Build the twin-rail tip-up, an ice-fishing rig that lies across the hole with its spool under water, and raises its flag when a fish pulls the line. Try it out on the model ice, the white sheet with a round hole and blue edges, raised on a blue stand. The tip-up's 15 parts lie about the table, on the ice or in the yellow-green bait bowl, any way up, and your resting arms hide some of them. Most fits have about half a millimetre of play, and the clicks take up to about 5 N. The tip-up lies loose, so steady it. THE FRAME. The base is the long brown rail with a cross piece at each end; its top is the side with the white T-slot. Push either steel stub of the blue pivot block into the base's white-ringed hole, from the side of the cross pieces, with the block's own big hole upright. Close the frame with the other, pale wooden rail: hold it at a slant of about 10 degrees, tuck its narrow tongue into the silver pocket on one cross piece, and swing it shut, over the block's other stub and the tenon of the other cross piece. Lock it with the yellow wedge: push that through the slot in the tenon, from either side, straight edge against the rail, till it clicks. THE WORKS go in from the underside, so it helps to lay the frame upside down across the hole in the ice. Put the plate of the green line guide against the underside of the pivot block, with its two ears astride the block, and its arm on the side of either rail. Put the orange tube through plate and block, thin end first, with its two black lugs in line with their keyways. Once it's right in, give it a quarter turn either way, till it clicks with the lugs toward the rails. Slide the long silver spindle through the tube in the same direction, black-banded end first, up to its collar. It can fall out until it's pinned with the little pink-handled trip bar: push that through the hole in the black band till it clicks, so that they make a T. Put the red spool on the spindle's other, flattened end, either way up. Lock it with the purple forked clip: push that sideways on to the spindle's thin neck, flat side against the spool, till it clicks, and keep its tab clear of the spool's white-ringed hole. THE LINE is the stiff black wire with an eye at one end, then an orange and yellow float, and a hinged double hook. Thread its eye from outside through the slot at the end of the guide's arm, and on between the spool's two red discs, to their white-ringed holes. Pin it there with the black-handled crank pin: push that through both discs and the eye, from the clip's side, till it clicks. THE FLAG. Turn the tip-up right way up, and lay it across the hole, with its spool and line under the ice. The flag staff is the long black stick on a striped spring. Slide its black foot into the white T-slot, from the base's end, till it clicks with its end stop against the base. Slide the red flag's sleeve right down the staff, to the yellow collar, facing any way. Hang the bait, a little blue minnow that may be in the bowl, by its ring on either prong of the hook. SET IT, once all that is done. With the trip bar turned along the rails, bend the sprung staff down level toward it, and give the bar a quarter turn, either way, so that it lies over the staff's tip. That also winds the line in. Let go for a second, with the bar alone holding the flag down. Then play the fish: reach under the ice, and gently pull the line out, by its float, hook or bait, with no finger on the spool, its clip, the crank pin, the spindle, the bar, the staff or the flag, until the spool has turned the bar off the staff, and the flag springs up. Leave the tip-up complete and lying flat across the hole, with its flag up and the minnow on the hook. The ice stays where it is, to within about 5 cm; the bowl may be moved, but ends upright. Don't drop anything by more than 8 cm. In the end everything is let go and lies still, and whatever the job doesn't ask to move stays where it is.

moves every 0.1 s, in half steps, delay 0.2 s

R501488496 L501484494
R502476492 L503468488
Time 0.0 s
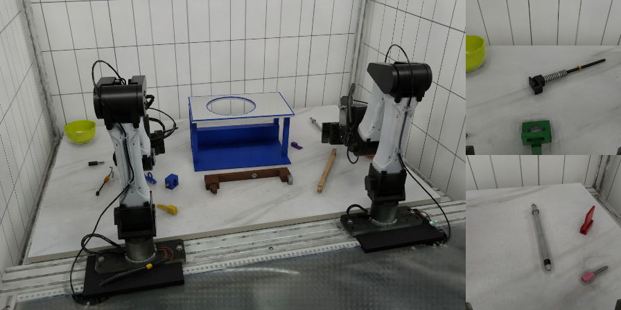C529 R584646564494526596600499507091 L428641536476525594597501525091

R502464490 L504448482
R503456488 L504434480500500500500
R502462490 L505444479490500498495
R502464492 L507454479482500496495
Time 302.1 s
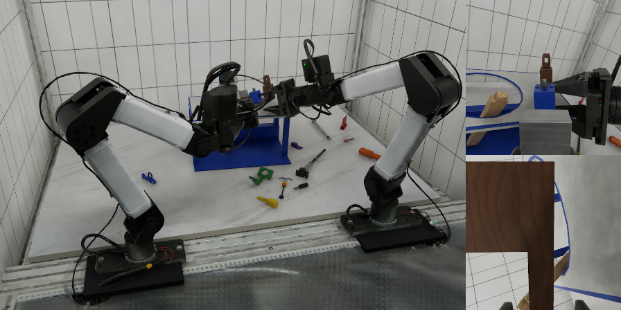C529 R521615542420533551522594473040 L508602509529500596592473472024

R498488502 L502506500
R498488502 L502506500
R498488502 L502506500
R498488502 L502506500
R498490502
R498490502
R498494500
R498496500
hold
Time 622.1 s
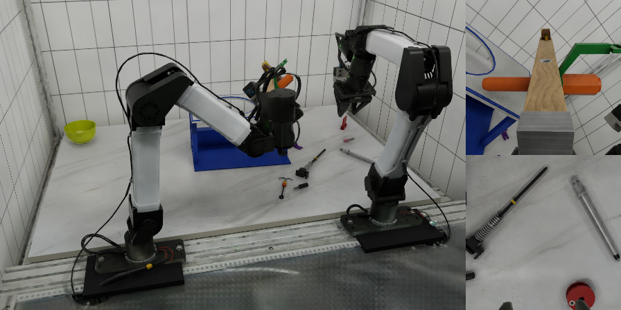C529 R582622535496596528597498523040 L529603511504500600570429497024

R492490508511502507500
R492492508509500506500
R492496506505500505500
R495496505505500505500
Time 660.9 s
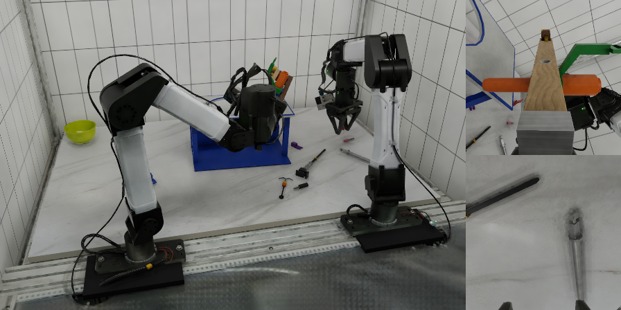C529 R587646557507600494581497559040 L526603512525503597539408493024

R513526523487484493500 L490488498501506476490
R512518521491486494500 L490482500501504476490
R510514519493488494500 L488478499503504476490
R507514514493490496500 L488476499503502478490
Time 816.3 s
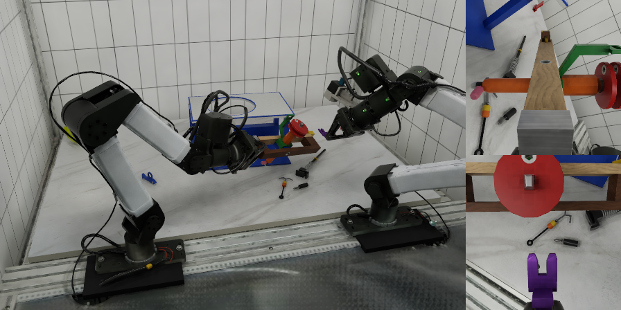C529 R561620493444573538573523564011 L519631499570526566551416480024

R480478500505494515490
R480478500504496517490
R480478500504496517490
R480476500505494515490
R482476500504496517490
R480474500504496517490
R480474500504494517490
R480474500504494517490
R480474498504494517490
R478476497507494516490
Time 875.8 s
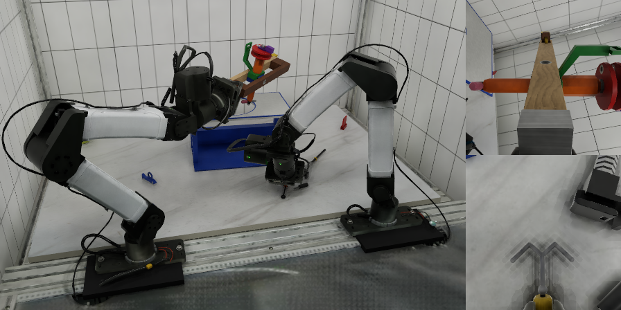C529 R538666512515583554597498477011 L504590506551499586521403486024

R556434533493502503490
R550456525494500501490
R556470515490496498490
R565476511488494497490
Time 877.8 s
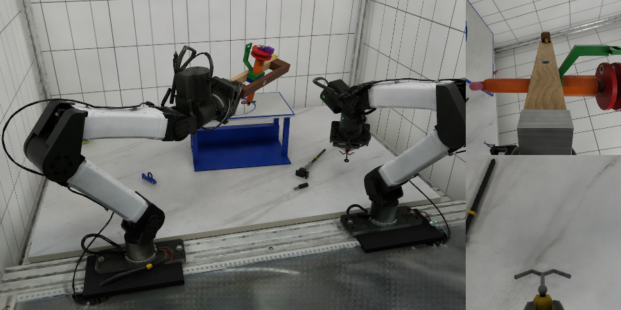C529 R583644523516583553597497475011 L504591505551499586521403486024

R505494495503494507490
R505496495503494507490
R498496498501494506490
R492498498501494506490
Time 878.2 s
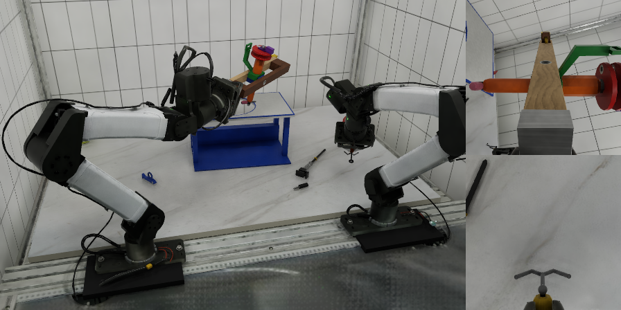C529 R587644522517582554597497475011 L504591505551499586521403486024

R488498499500494508490
R488498499500496508490
R488498499500496508490
R488498499502498509490
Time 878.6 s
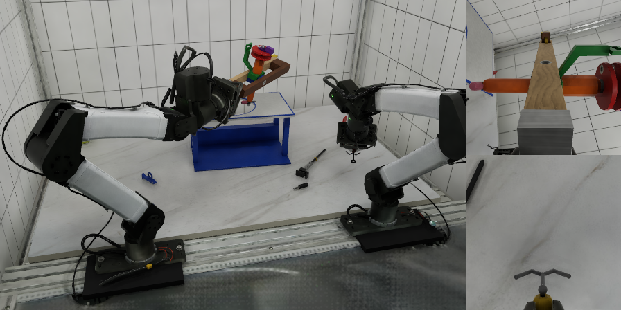C529 R587644522517582554597496476011 L504591505551499586521403486024

R488498499502498509490
R488498499502498509490
R490496500502498509490
R489496502502498509490
R489496502502498509490
R489498502500498508490
R489496502501498506490
R489496502501498506490
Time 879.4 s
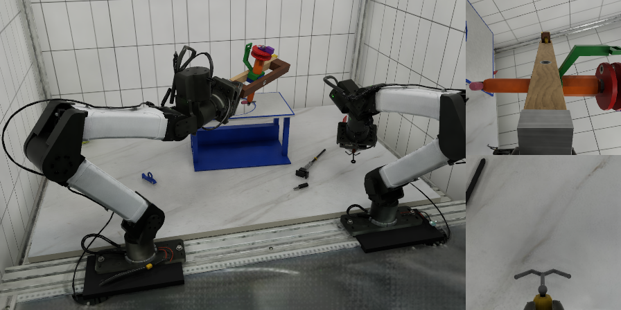C529 R587644522516583554597497476011 L504591505551499586521403486024

R491496502503498507490
R491496502503498507490
R491496502501498506490
R491496502503498507490
R491496502503498507490
R491496502503498507490
R491496502501498506490
R491496502501498506490
R491496502
R493496503
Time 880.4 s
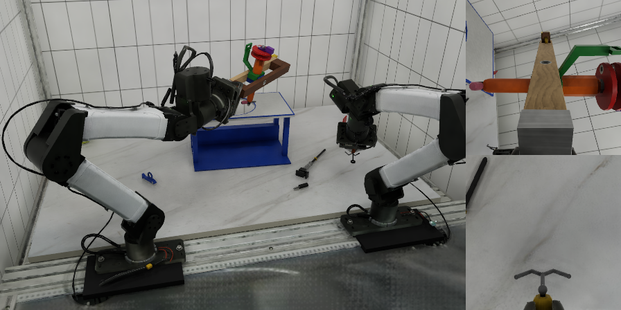C529 R586644521515583554597498477011 L504591505551499586521403486024

R493496503
R488472499499496504490 L514510493500508500490
R484450496497494505490 L527522488500514500490
R481420492495492505490 L541532481500520500490
R478404489494492507490 L552532477500526498490
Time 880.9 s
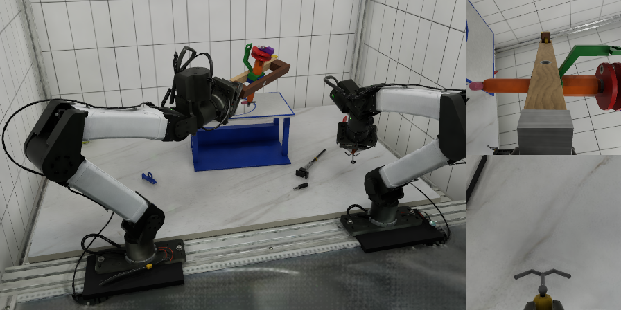C529 R586643521515584553597497477011 L504592505552500585521403487024

R482422482491492504490 L552524479503526497490
R486430470487492503490 L550516478503524495490
R490432461485492503490 L546508479504522493490
R491418457485492503490 L544506479506522493490
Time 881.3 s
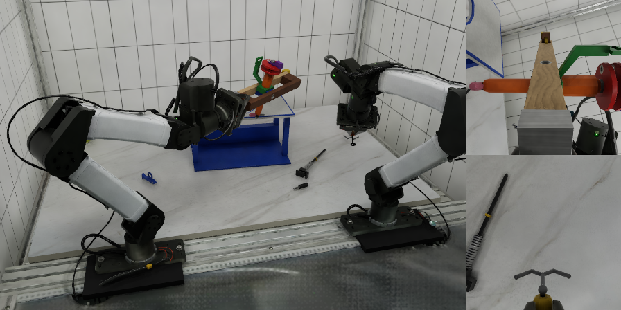C529 R584628521511584553598499481011 L510600503560503580522403487024

R493440466487494503490 L535500483506518493490
R497442460487494503490 L532502485504516493490
R499440457487494503490 L532502485503516495490
R496420454488492506490 L535504483503516495490
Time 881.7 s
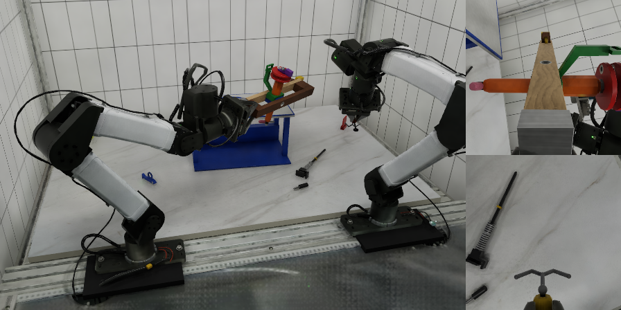C529 R583618517509586550599499484011 L514602501566502575521403485024

R496438464492494506490 L528502486503514495490
R486446482500494510490 L521498488503510495490
R475450503507492514490 L512492492503506495490
R461432520516492520490 L510488494503504495490
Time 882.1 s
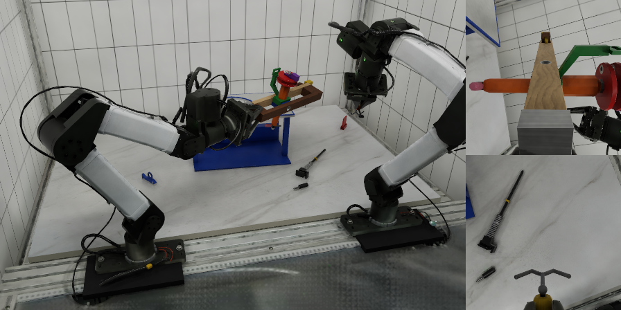C529 R583606513505587549599500488011 L517605499570502572520403484024

R452420532523492524490 L510490494503504495490
R447416537527490525490 L510490494503504495490
R445416543529490527490 L510490494503504495490
R445412543531490527490 L509492496501504496490
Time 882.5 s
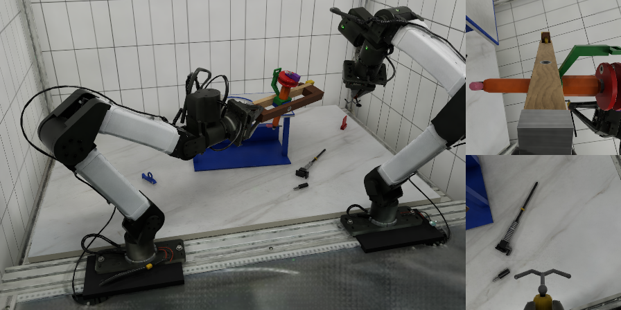C529 R578596516498583555599508492011 L517604499570501571519403483024

R445406543533490528490 L509492496501504496490
R444400541535488528490 L509494496
R447396537535488528490 L509494496
R447394535536488531490 L509494496
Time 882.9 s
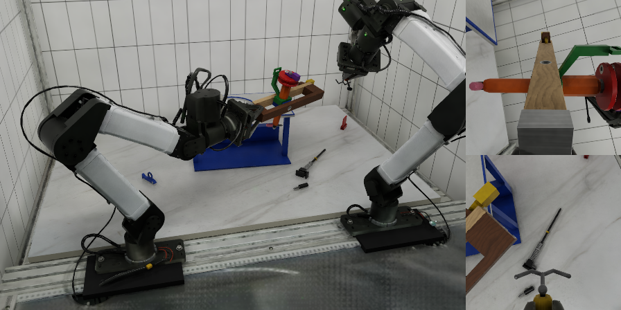C529 R572586522488575565598519497011 L517604499570501571519403483024

R448392531536488531490 L509494496
R451386528536488531490 L509494496
R451382526536488531490 L509494496
R452382524537488529490 L507494495
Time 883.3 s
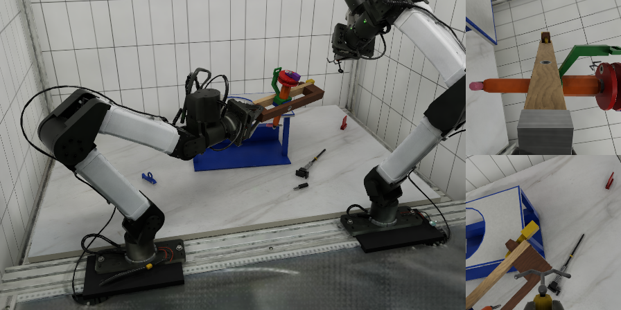C529 R567573526479563574596529503011 L518604499570501571519403483024

R455382519537486529490 L504494499
R458380515537486529490 L502494500
R462376514538488531490 L502494500
R461374508538488531490 L502494500
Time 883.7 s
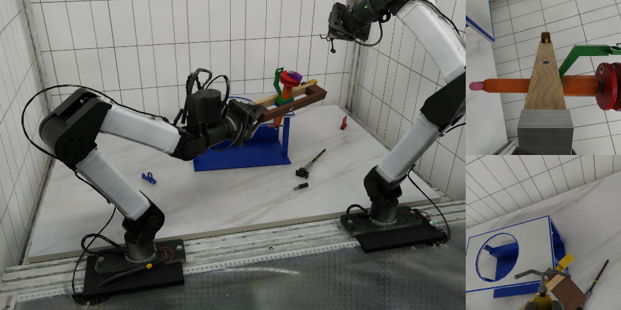C529 R562560530470550581592537511011 L519604498571500570518403482024

R464372504538488531490 L502496500
R467372501538488531490 L502496500
R476370499538488531490 L502494500
R479370493538488531490 L502496500
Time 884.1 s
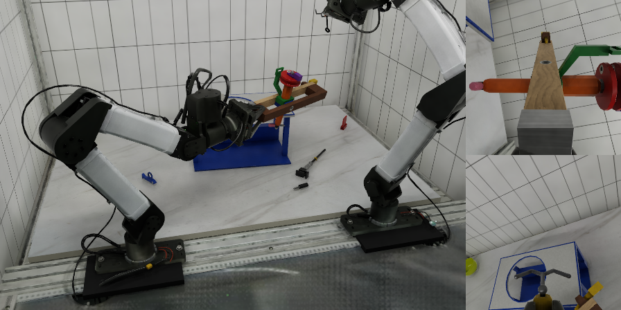C529 R558547531463536586587545520011 L519604498571500570518403482024

R480370489538488531490 L502496500
R483370484538488531490 L500496500
R484372480539488529490 L500496500
R488380479537490529490 L500496500
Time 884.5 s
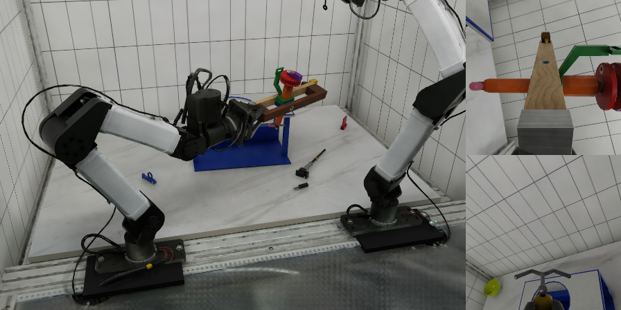C529 R556530531457516589581551529011 L519604498571500570518403482024

R492402482530490523490 L500496500
R491414484528490521490 L500496500
R487422485527490518490 L500496500
R485426484525490516490 L500496500
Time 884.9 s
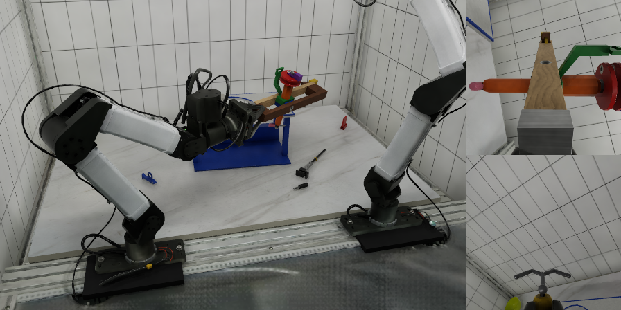C529 R555519529454502589575554538011 L519604498571500570518403482024

R486430482524490514490 L500496500
R489434483522490513490
R494440482520492513490
R494444482520492513490
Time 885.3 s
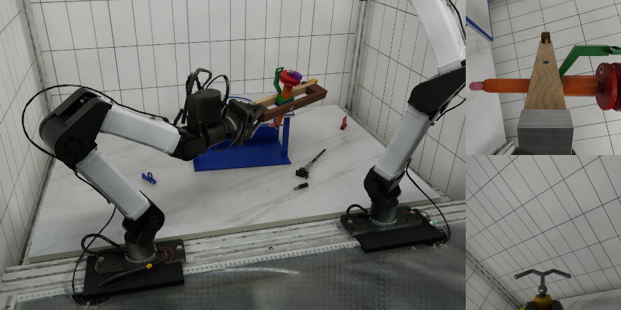C529 R553513529452494588572554543011 L519604498571500570517403482024

R492446482518490512490
R491448484518492512490
R491452484516492512490
R493458484514492509490
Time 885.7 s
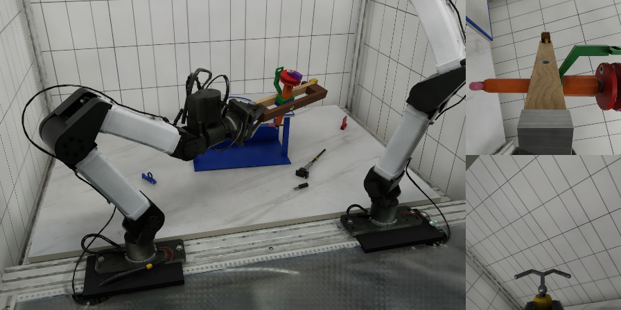C529 R553510528452490587571554546011 L519603498571500570517403482024

R497462487512494509490
R499464487512494509490
R499466487510494508490
R499468487510494508490
